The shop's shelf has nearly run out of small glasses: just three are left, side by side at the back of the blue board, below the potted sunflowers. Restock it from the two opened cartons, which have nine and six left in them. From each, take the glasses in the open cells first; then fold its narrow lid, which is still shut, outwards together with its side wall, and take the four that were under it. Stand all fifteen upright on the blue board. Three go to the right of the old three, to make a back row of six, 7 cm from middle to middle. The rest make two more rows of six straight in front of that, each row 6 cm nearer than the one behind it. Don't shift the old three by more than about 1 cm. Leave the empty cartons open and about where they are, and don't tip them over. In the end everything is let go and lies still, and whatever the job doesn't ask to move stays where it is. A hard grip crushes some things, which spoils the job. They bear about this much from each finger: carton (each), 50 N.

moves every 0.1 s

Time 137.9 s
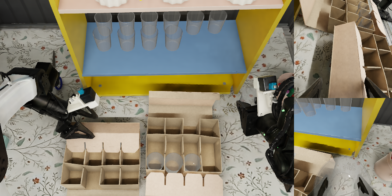C562 R561670339482553583598501520046 L460697328575563481499472404069

R456458551509529500490 L502481556546499501500
R449472556509528502490 L503480555544499499500
R454479562509520502490 L503481545536499499500
R458479566510512503490 L503482536528499499500
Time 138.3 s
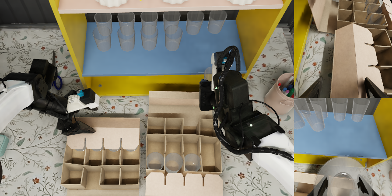C562 R540670354496556583600497507046 L460696333575566494499492400069

R474479569511506504490 L503484534524499499500
R483480569510501504490 L503485532522499499500
R491483567509500504490 L503485531521500499500
R495485567508500503490 L503485530521500499500
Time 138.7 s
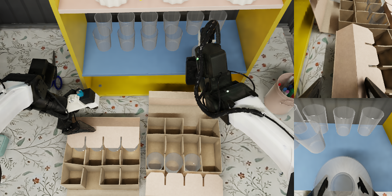C562 R535671372498555583600498504046 L460696333575566496500494400069

R495488561509500503490 L503485530521500499500
R494492554509499502490 L503485530521500499500
R495494543508499502490 L503486529519500499500
R496493536508499502490 L502487524516500499500
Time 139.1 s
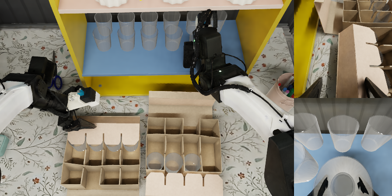C562 R535675387498555584600499503046 L460695336574567500499500400069

R498494525507500502490 L502488519513499498500
R498498516506500501490 L502489516510499498500
R499498511505500500490 L502492511507500498500
R499498509504500500490 L501496506503500499500
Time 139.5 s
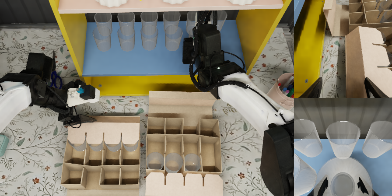C562 R535675391498552585600500503046 L460693340574566507500511401069

R499498508504500500490 L501498502
R499498507503500500490
R499498507503500500490
R499498507503500500490
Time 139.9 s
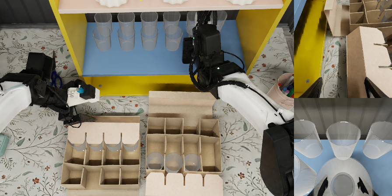C562 R535675392498551586600500503046 L460693341575566508500512401069

R500498506
R500498504
R501498503
R501498502
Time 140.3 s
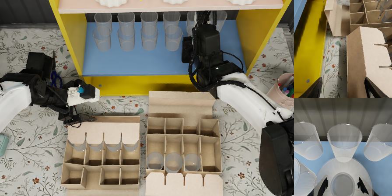C562 R534675393497550587600500503046 L460692341575566508500513401069

R501498501
R501498501
R501498501
hold
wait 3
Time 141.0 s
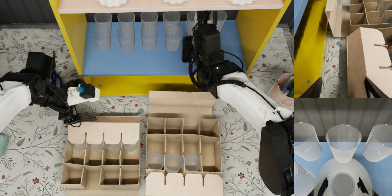C562 R535675393498550587600500503046 L460692341575566508500513401069

hold
hold
hold
R500499499500500500514 L500500497
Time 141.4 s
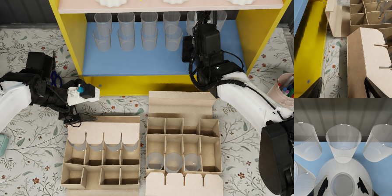C562 R535675393498550587600500503047 L460692341575566508500513401069

R500498499501500500511 L500500495500499499500
R500497489501500500508 L500502491
R500497478 L500503487
R501495455 L500505489
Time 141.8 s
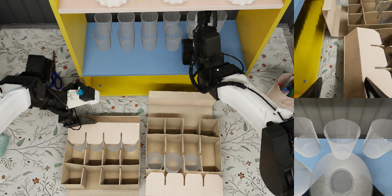C562 R536678390499552586600499502057 L460693339575565507500511401069

R503486439 L500506494
R501477424504499502500 L500507498
R500474418504499503500 L500508498
R496490412496485502500 L500507499
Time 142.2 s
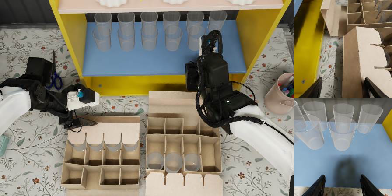C562 R536673366496551586600498506057 L460694338575565508501512401069

R492507409486472500500 L500507499
R491520416481461497500 L500507503
R489527421478455495500 L499507506501500501500
R493531426478455493500 L499508510
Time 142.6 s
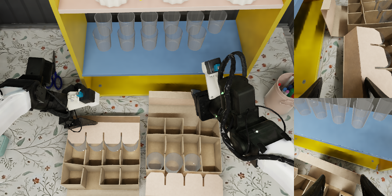C562 R535671347475558577595499531057 L460694339576565509501512401069

R494532425478454491500 L499509514502500501500
R495531424480454490500 L499509513
R497528423481455490500 L499509510
R499522425484455489500 L498508507
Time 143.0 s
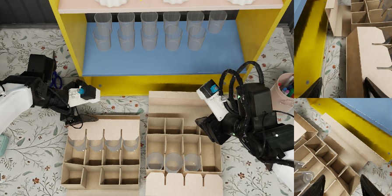C562 R536678330456574552576499565057 L461694342576565509501513401069

R500517427486456489500 L498508505
R500512431488456488500 L498508504
R501512432489457487500 L498508503
R494521454494468490500 L498508503
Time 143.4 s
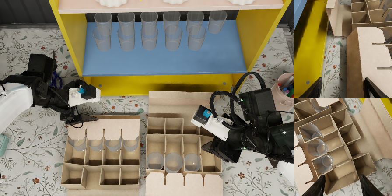C562 R537682313453585524542497591057 L461694342576565509501514401069

R487532476498478494500 L498508503
R484538485496488498500 L498507502
R487542488493495499500 L498506501
R492528491495498500500 L498505499
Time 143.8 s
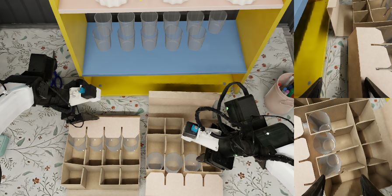C562 R534691309454587516529498596057 L461695343576564510501515401069

R495516492496499501500 L497504499
R497508492497500501500 L497504498
R498508490496500501500 L498504498
R499508488495500500500 L499504498
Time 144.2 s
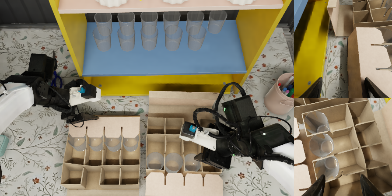C562 R533692310453587517529497596057 L461695343576564510501515401069

R499509487495500500500 L499504498
R499507488495499500500 L498504499
R500504491496500500500 L498503499
R500501495 L498503499
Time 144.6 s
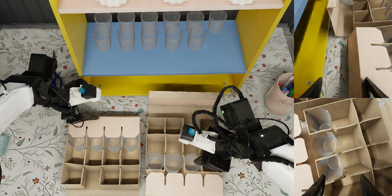C562 R533694309454587515529499596057 L461695343576564510500515401069

R500500495 L499503499
R499500496 L499503499
R499500497 L499503499
R499499498 L499503499
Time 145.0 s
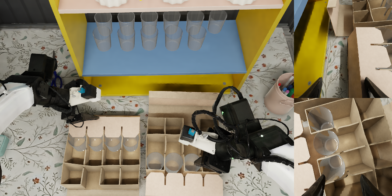C562 R533694308454588513529501596057 L461695343576564510500515401069

L499503499
L499502499
L499502499
L499502499
L499502498
L500502498
L500502500500500500500
L500503503501500500500
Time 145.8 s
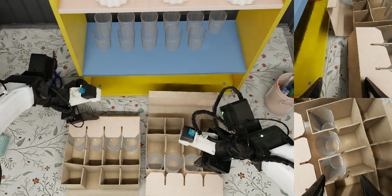C562 R533694307453588513529502596057 L461695344576564510500515401068

L499504506503500500500
L499505509504500500500
L500505510504500500500
L501504511505500500500
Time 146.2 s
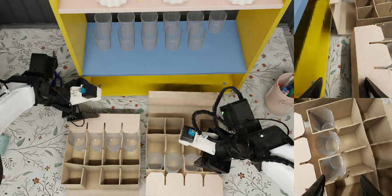C562 R533694307453588513529502596057 L461697346575564513500519402068

L501504510505500500500
L501503509505500499500
L503496510506501497500
L504490513509501496500
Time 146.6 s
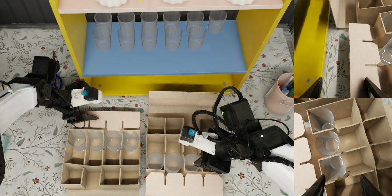C562 R533694307453588513529502596057 L459702346573568512500518402068

L504491512508501496500
L504492511508501496500
L505492511508501496500
L505492511508501496500
L504492512508501497500
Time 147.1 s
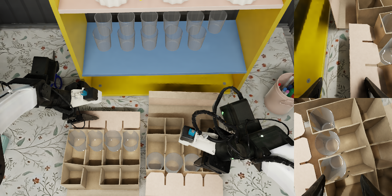C562 R533694307453588513529502596057 L459702346573567512500518402068

L503492512508501497500
L503492512508501497500
L503492512508501497500
L504492512508501497500
L504492512507500497500
L501493500502500500489
L497494490496499502489
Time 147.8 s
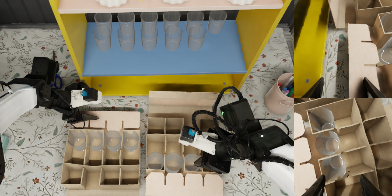C562 R533694307453588513529502596057 L459702346574567512500517402064

L498481487497499501493
L499467487
L506457479499495499500
L516446475500492495500
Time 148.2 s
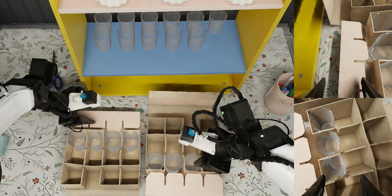C562 R533694307453588513529502596057 L457701341570571509501512401058

L536449467498482491500
L551457463495474487500
L558470458492471486500
L557473462493471485500
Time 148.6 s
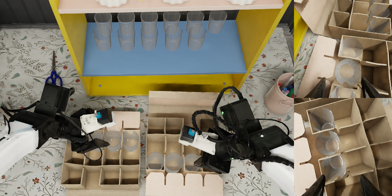C562 R533694307453588513529502596057 L469696322568573512516502401058

L546481477498482487500
L537489487502494489500
L525486503505498490500
L518481509506499491500
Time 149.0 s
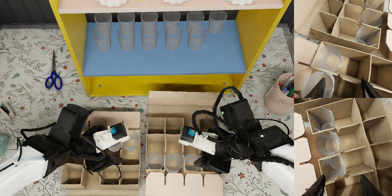C562 R533694307453588513529502596057 L478699311567573515527495404058

L515478510507500491500
L513478508506501491500
L513478508506501491500
L513478507505501491500
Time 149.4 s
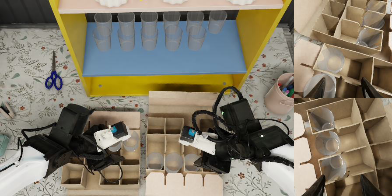C562 R533694307453588513529502596057 L479699312567572517528497404058

L512480506505501492500
L510482503504502493500
L508484502503502494500
L505488501502502496500
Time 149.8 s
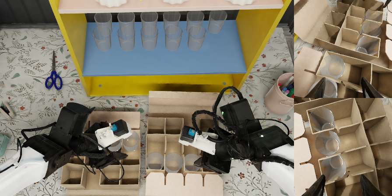C562 R533694307453588513529502596057 L481696313571568519527498404058

L503492501
L501496502
L500497502
hold
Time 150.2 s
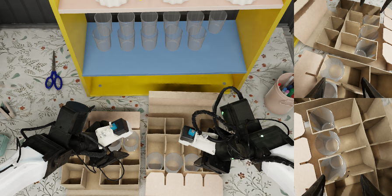C562 R533694307453588513529502596057 L482694313573566518526498404058

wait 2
L499501500
L499502500
L499502500
L498502500
L499502500
hold
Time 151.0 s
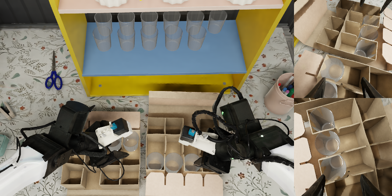C562 R533694307453588513529502596057 L482694313573566518526498404058

hold
hold
R497502503501500501460 L502503503501499500460
R495504505502500501460 L505505506502499499460
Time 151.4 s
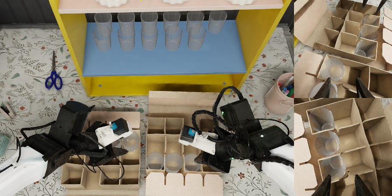C562 R532694308453587514529501596028 L482694313573566518526498404029

R493508506502500501475 L510508508502499499475
R493513504 L515512510502498499495
R494518501 L516514508
R496522499497500499500 L515512509
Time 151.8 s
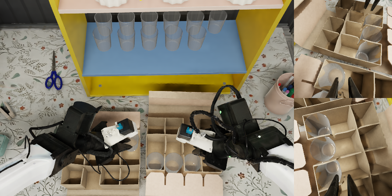C562 R530695310451586517528497596014 L486697315573566518525499403015

R497521498496500498500 L512510508501498500500
R498520498497500498500 L510510506
R499519496497501498500 L507508505
R501518494496501498500 L505507503501499500500
